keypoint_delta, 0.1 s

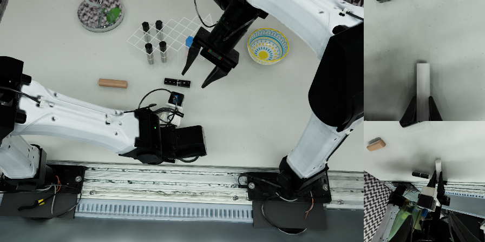R 35 531 327, -51 77 -38, 84 33 -44, 49. L -24 681 241, 14 87 48, 96 1 -29, 16. Camera 699, 1 92 38, 100 -1 0

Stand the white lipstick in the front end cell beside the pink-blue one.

R483509495492486490500497495 L494468492488492517519492509
